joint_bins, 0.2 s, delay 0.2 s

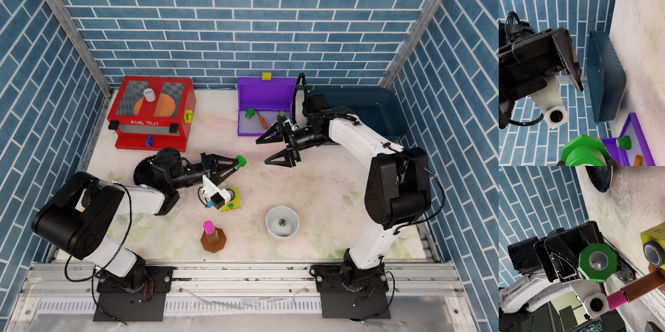R joints 15 103 79 -51 -72 32, 308 -61 200, -17 94 -30, -25 -34 -91, 75. L joints -26 92 27 58 45 92, 284 27 162, 30 -95 -9, -6 7 -100, 25. Camera -118 -8 833, 51 -1 -86, -1 -100 1

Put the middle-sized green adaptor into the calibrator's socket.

128 128 128 128 128 128 208 127 132 129 134 130 130 0
